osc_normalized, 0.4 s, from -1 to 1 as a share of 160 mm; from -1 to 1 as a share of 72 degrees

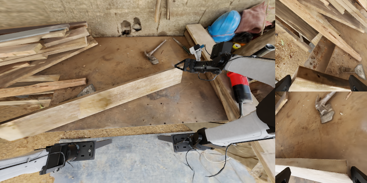R 418 -308 134, 53 58 -61, 25 -80 -54, 95. L 125 612 139, 84 10 -53, 41 -76 51, 95. Camera 57 -3 563, 43 -5 -90, -7 -100 3

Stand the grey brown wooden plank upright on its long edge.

[-0.204, -0.091, 0.010, -0.017, 0.004, -0.017, -1.00, -0.200, -0.038, -0.007, 0.031, 0.012, 0.047, -1.00]
